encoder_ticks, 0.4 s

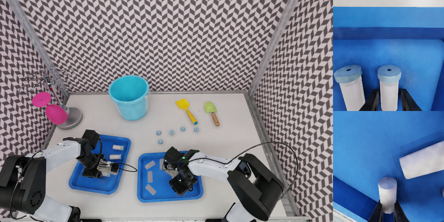R joints 46 89 45 -45 -11 8, 142 -109 17, -14 15 -98, 61 -77 -20, 16. L joints -8 88 44 -46 9 90, 221 247 16, -4 -16 -99, -99 14 2, 34. Camera -124 -63 881, 64 1 -77, 0 -100 -1
2574,3065,2563,1542,1923,2142,16,1961,3048,2548,1523,2150,3074,34

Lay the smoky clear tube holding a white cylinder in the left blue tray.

2553,2985,2636,1488,2029,1922,14,1942,2987,2617,1405,2151,2932,35
